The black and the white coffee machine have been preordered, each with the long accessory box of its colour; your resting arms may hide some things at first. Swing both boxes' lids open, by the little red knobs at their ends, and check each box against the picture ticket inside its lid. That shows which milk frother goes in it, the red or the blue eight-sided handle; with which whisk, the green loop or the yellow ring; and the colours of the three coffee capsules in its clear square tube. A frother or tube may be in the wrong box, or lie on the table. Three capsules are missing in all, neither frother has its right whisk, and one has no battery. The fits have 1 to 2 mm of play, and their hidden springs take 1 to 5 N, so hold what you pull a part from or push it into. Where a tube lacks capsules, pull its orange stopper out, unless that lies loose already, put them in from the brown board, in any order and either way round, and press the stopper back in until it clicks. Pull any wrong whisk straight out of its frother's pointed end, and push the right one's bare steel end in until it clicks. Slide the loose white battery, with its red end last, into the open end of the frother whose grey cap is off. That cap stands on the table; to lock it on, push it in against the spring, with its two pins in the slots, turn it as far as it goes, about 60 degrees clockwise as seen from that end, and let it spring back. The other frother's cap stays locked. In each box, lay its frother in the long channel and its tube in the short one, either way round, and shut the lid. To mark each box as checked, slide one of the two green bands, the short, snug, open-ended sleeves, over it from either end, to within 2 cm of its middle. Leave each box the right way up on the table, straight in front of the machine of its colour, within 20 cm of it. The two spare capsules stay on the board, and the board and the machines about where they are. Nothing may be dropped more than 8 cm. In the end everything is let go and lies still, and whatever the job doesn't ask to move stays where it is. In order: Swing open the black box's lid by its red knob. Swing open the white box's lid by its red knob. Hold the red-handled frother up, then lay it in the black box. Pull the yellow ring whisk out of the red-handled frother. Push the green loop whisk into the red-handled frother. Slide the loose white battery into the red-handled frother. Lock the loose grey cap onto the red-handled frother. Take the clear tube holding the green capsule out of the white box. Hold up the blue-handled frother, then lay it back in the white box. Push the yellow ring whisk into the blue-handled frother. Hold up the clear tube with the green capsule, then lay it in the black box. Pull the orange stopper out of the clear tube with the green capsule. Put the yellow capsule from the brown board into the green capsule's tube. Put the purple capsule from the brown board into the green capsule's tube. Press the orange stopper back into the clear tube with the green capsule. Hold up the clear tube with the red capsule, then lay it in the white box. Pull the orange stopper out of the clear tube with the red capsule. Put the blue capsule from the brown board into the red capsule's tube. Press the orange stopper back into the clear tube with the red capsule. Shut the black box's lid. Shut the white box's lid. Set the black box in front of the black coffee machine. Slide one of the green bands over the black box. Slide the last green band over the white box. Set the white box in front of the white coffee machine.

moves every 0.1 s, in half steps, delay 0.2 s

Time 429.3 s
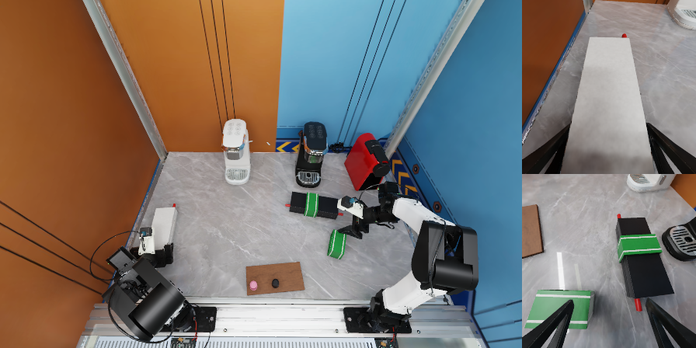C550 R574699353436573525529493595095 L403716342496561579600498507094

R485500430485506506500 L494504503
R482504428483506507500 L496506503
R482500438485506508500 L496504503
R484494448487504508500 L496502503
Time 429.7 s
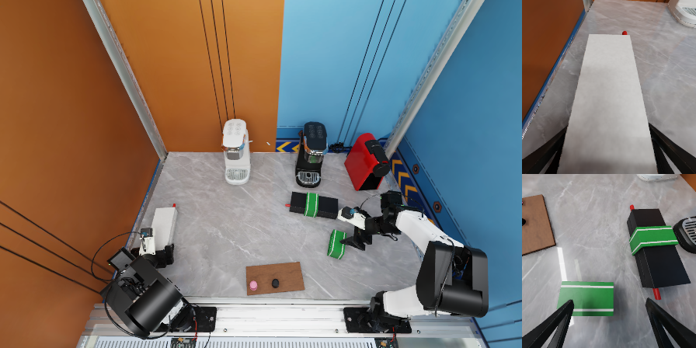C550 R574700346440576525530493595095 L403717342496561579600498507094

R481494456487504510500 L494500503
R480498465488502512500 L494502503
R479502471488502514500 L496504501
R480504475490502516500 L496504501
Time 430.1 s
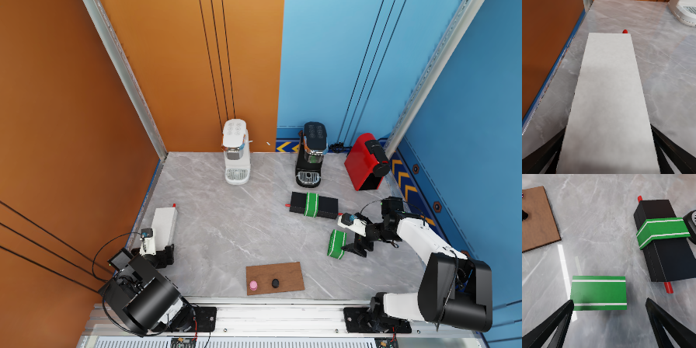C550 R574702342443578525532493595095 L402717342495561579600499507094

R480506479490502516500 L496504501
R479506481490502516500 L496504503
R479502483492502515500 L496504503
R479498483492502515500
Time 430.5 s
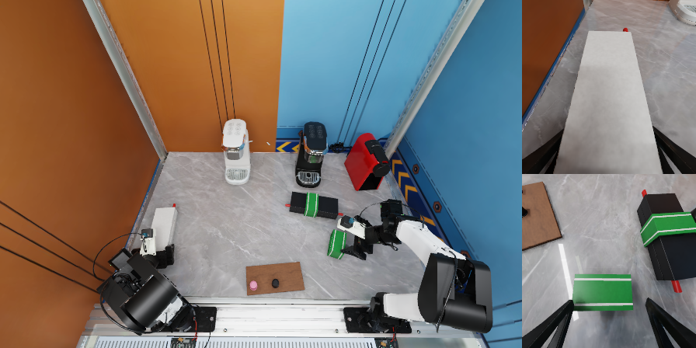C550 R574704341443578525532493595095 L402718342495561579600498507094

R481496481490502516500
R481496481490500516500
R479496481490500516500
R479496481490500516500
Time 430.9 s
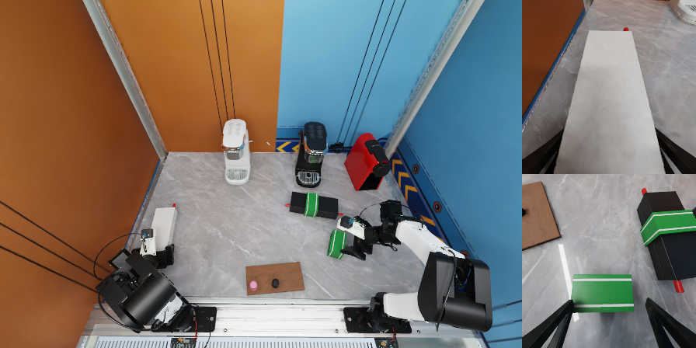C550 R574704341443578525532494594095 L402718342495561579600499507094

R481496481492500513500
R485496484494500511500
R488494488493500509500
R493494493497500507500
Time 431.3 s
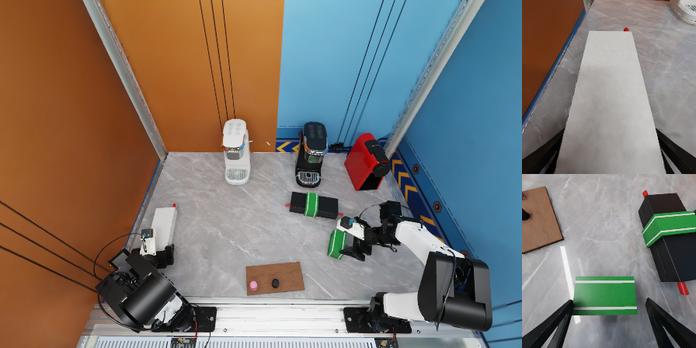C550 R573704340440576524533497594095 L402718342495561579600499507094

R493492497
R496494501
R498496502
R501496504
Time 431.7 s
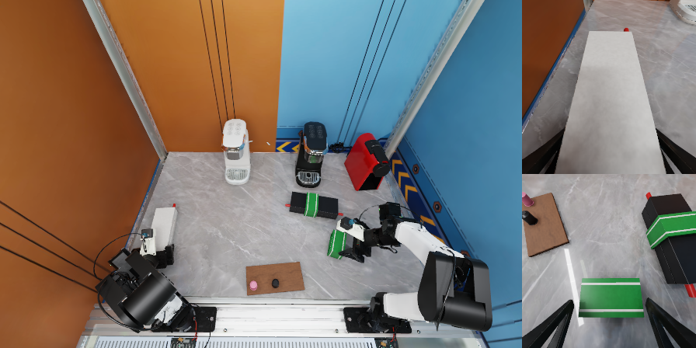C550 R572704339438575522533500595095 L402718342495561579600499507094

R501496504
R500498502
R503498504
R503498504
R501498504
hold
hold
R503498504
R503498504
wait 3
R501500504
R503502506502502498500
R503504506
R503506506
R503508504
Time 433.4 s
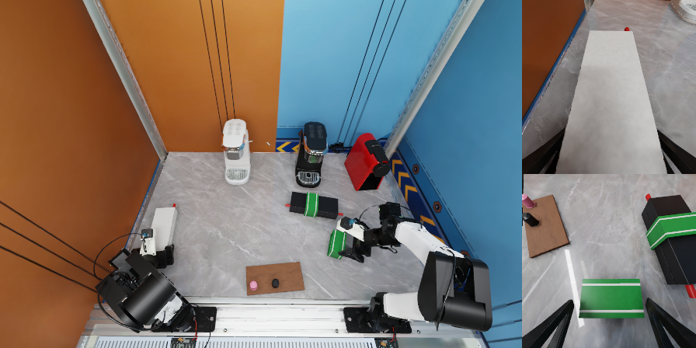C550 R572704339438575522533499594095 L402718342495561579600499507094

R504512501
R504514499
R504516497
R501518496
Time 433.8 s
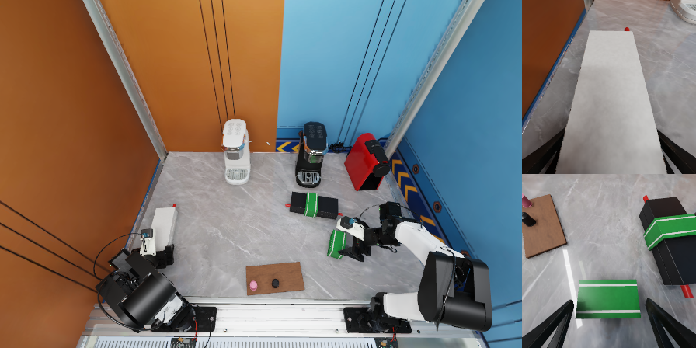C550 R572704340438575524533497594095 L402718342495561579600499507094

R501522494
R501524492494502499500
R500526490492502501500
R500532488492502501500
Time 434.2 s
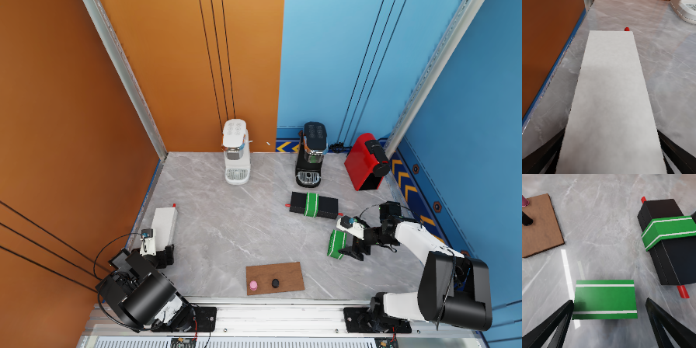C550 R572704341438574525533496594095 L402718342495561579600499507094

R500536488492502499500
R500542486492502499500
R504548485491502497500
R508550485491502493500
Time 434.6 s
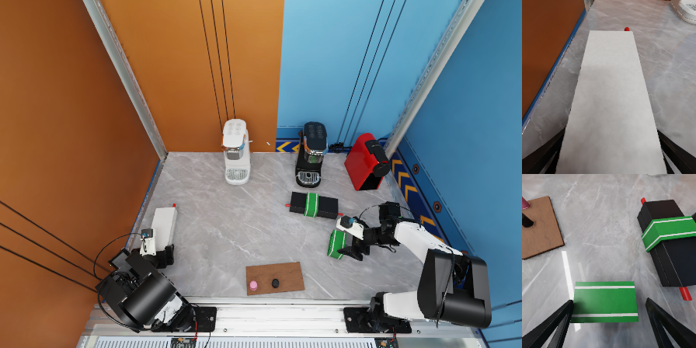C550 R571704342435572525534497594095 L402718342495561579600499507094

R509556482490500489500
R513560482492500487500
R515562481492500485500
R517562481491500483500
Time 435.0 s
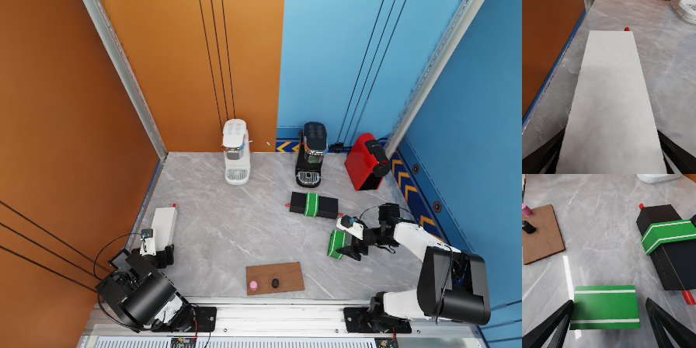C550 R570704342432568526534499594095 L402718342495561579600499507094

R519562481491500479500
R521562478490500477500
R523562478490500475500
R523562478490500475500
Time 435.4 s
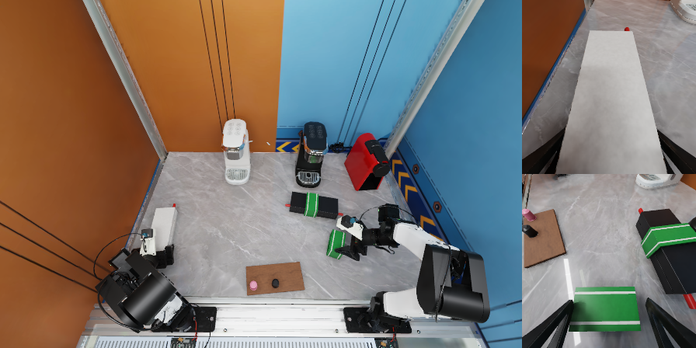C550 R569705342430566526534499594095 L402718342495561579600499507094

R523562478490500475500
R523562478488500476500
R525562478488500476500
R523554478490500475500
R521544478488500476500
R521536476488500476500
R521530476490500475500
R519522479490500475500
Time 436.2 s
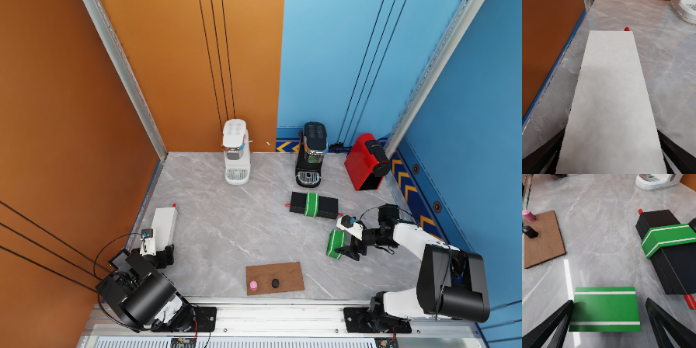C550 R569704342430567526534499594095 L402718342495561579600499507094

R517514479488502478500
R513506482489502482500
R509500482490502485500
R506500487492500489500
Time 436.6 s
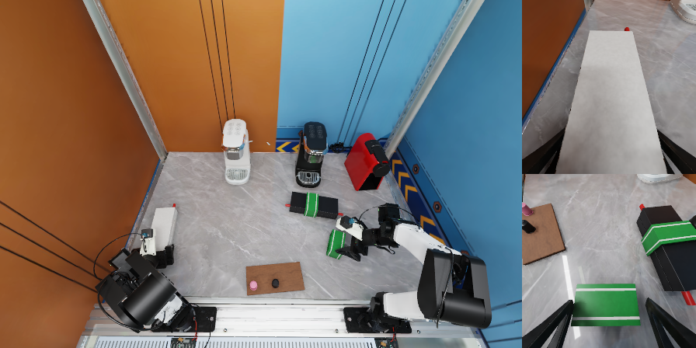C550 R570704341435572525534498594095 L402718342495561579600499507094

R505502491493500493500
R505506491493502495500
R505508491495502495500
R505508493495502495500
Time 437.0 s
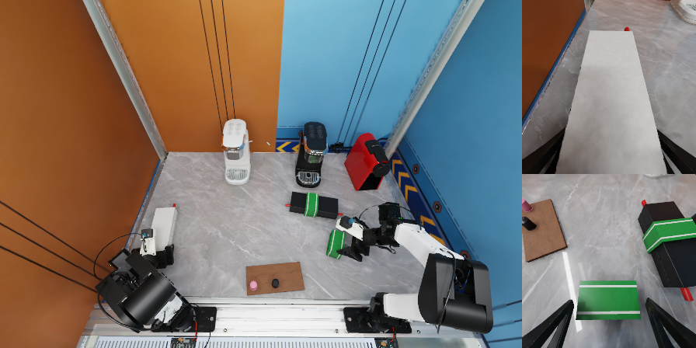C550 R571703340436573525534498594095 L402718342495561579600499507094

R505508493495502495500
R503508493495500497500
R501506494
R499504496
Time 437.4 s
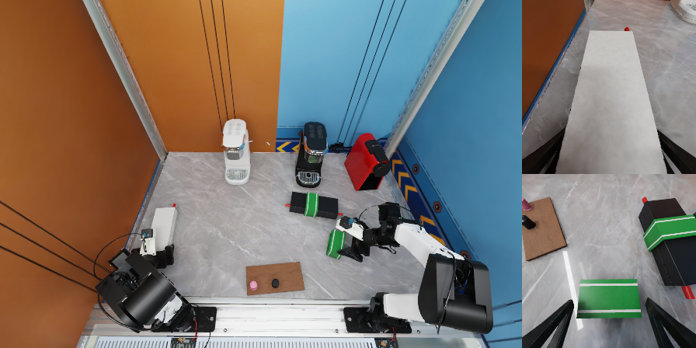C550 R571704340438575524535499594095 L402718342495561579600499507094

hold
hold
hold
hold
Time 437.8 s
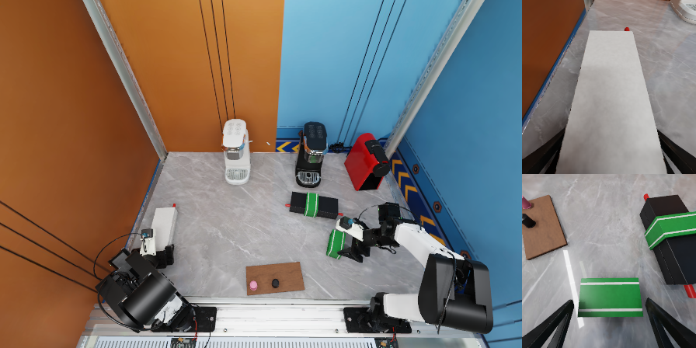C550 R571704339438575523534499594095 L402718342495561579600499507094

R498504498
R497506496
R497508494
R499510494
R499512496
R500512500
R500514500
R500516500
R500518498
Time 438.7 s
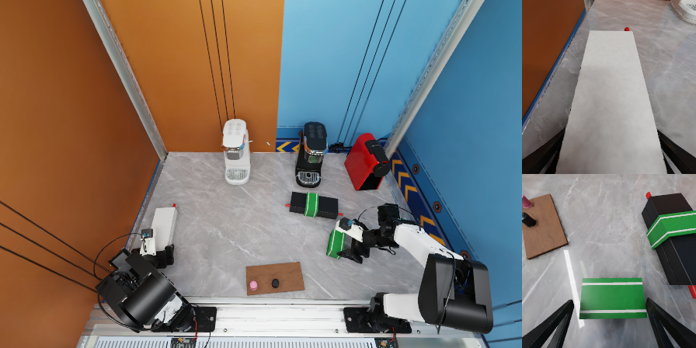C550 R571705339438575523534499594095 L402718342495561579600499507094

R500516500
R500518502
R500522502
R500518502
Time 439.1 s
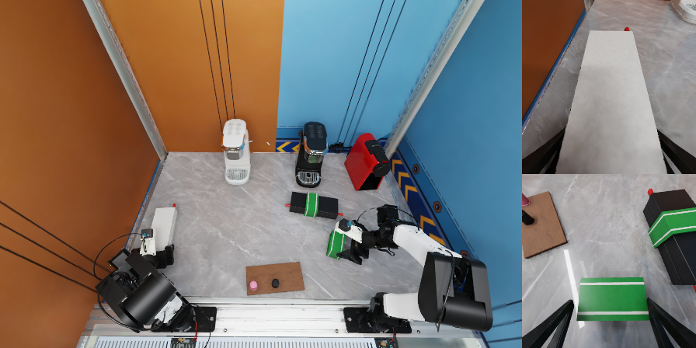C550 R571707339438575523534499594095 L402718342495561579600499507094

R501518504
R501518506
R501518504
R501520504
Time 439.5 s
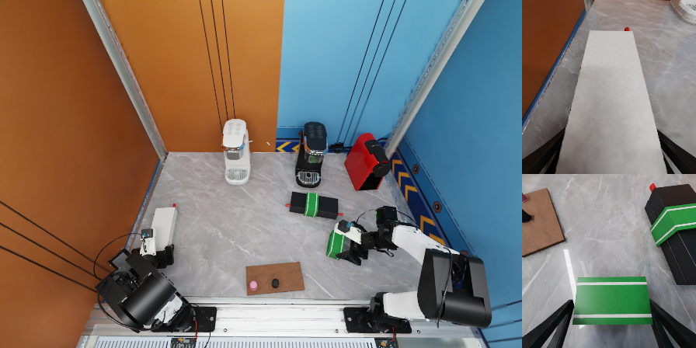C550 R571709339438575523534500594095 L402718342495561579600499507094

R501520504
R501518504
R500514502
R501508504
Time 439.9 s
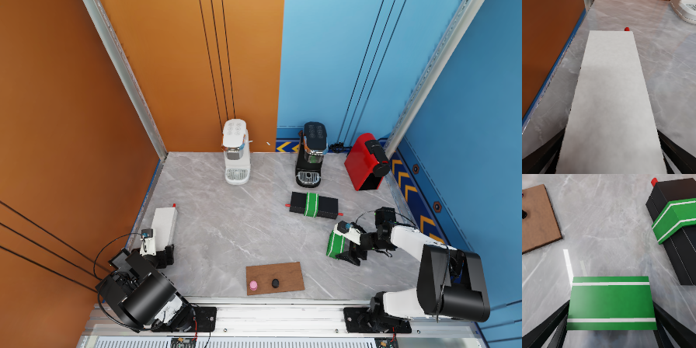C550 R571712339438575522534500594095 L402718342495561579600499507094

R500506502
R500506502
R500506500
R500504500
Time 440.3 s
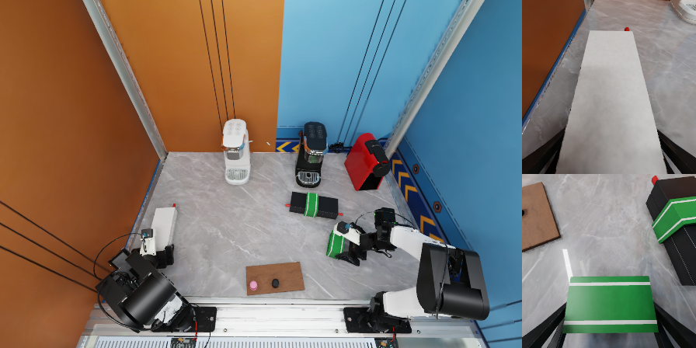C550 R571712339438575523534499594095 L402718342495561579600499507094

hold
hold
hold
hold
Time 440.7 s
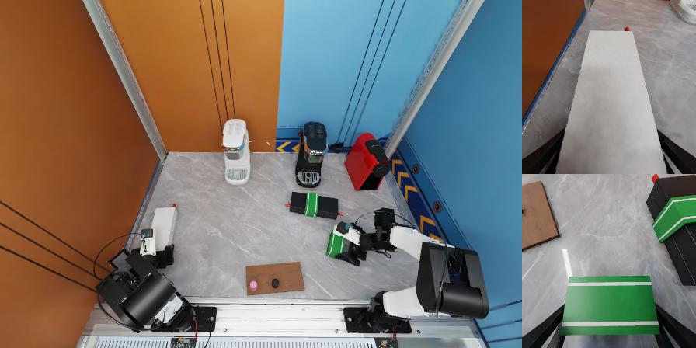C550 R571712339438575523534499594095 L402718342495561579600499507094

hold
R500500500500502500460 L500500500502500500460
R500500500500502500460 L500500500500500500460
R500500500500502500460 L502500500500500500460
R500500498500500500460 L502500500500502500460
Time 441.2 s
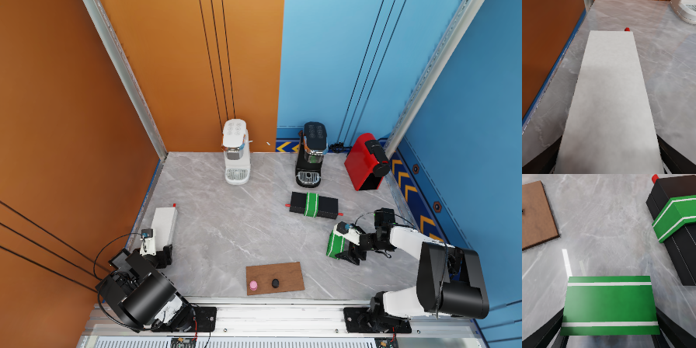C550 R571713339438575523534499594087 L402718342495561579600499507081

R500500498500500500460 L500500500500500500460
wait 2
R500470500 L502472500
R498440500 L504442499500502500490
R491414506 L519434507500514500490
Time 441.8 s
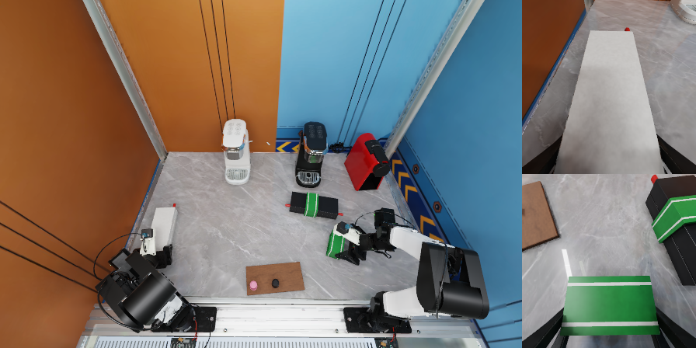C550 R571712339438575523535500594087 L402718341494562578600499508081

R484396517502498498490 L530430522504526501490
R480402515 L536432535511536504490
R476418512494496499490 L550434545515546506490
R474430512491496497490 L565436550519556507490
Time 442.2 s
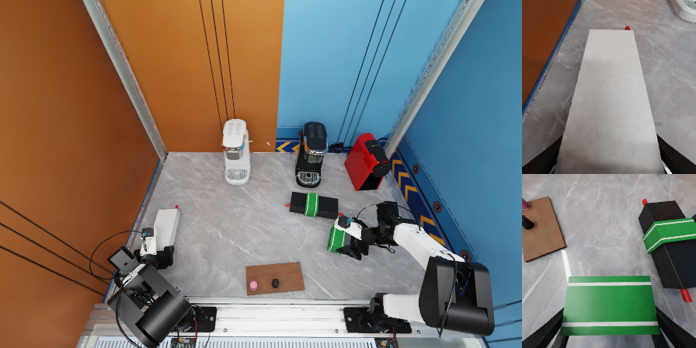C550 R568698342438575524533496594087 L407715340502568573600495502081

R468434517493496497490 L576434557523564504490
R467434522495496497490 L582434558527566504490
R462450528495496495490 L583432560529566501490
R455466536495494493490 L581430562531566501490
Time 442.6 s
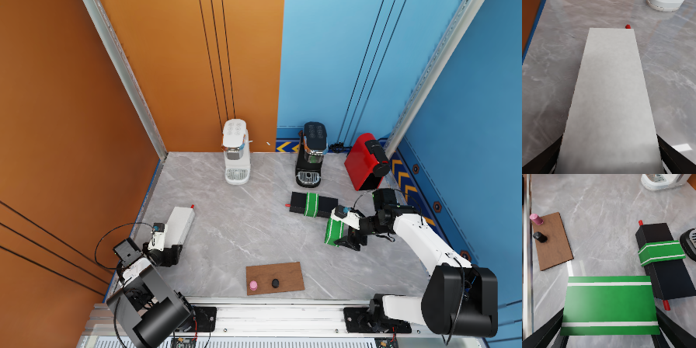C550 R564689344438576521529497596087 L417714342517570569598494481081

R450478540494492491490 L581428564530568499490
R449480547496492490490 L581426564532568497490
R449482551501492492490 L585424563534566495490
R449484551503492491490 L589424563533566491490
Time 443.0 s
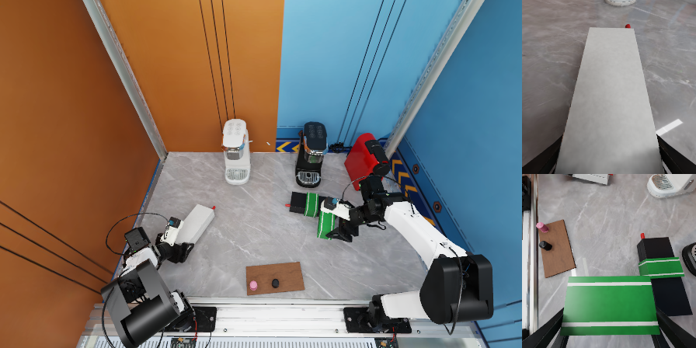C550 R554686349441579513522500597087 L430713346538571559587493452081

R447488551503492491490 L591422560533566489490
R445490551503490491490 L593422560532566487490
R453506546503492493490 L594422558532564485490
R462522539503494493490 L598424555529564481490
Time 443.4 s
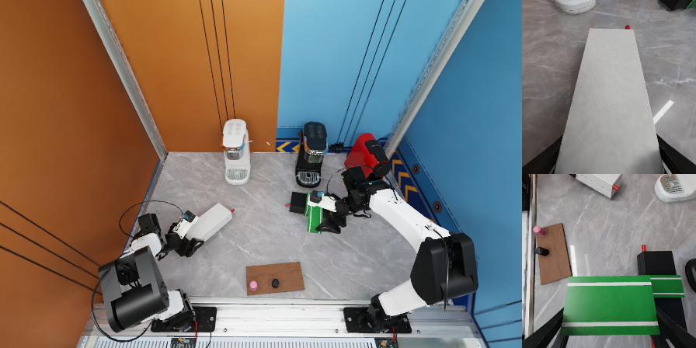C550 R546686355443582509517501599087 L440712350551572547572494431081

R467536534503496495490 L599426551527564477490
R466538538506496497490 L601426549524564476490
R461522537508498499490 L602424544524562474490
R458506531510498500490 L604424540522562472490
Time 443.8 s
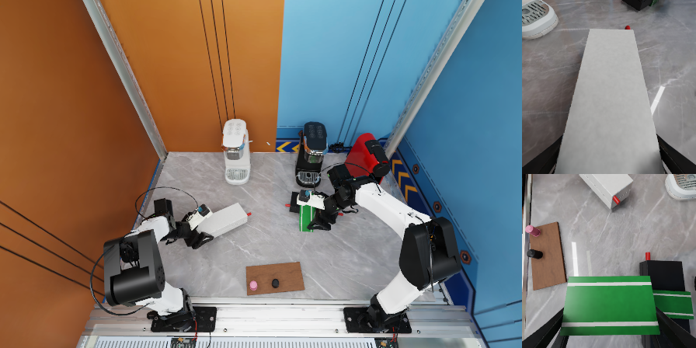C550 R540694358446584504513504599087 L452710356563572529547495412081

R458492527511500502490 L603424534520560471490
R460486527511500502490 L596428529515554469490
R466486528511502502490 L583430523515544469490
R472486529509502503490 L573432515511536468490
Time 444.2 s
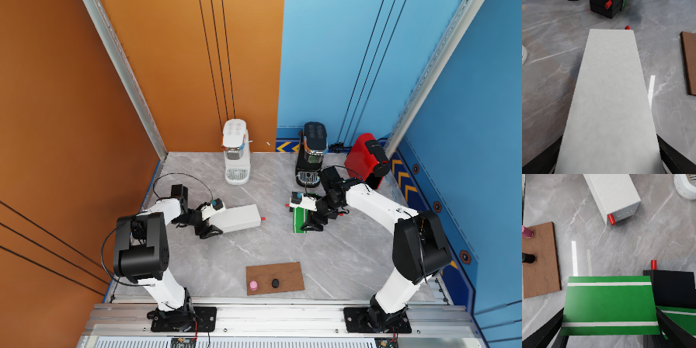C550 R535696358446584504512503599087 L462708360568571514523497403081

R478486528509502503490 L566432510509530468490
R482484527509502503490 L564432510509524468490
R484484525509500503490 L560434511507520466490
R484484525509500503490 L556434509507518466490
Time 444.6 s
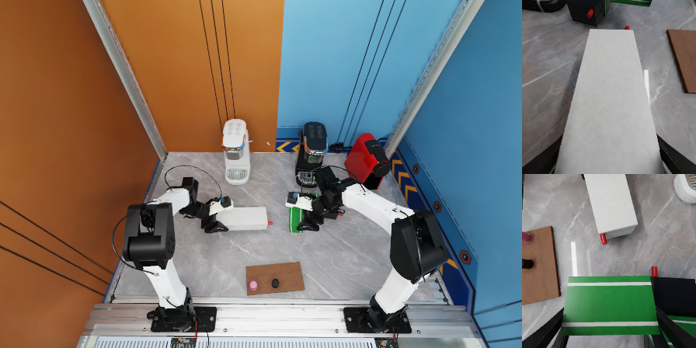C550 R533696358447584504513503599087 L467708362570572504509497400081

R484484525509500503490 L552436510505516467490
R481486523509500503490 L554436508507512466490
R478486524509500503490 L556438505507508466490
R478484524509500503490 L552438506505506467490
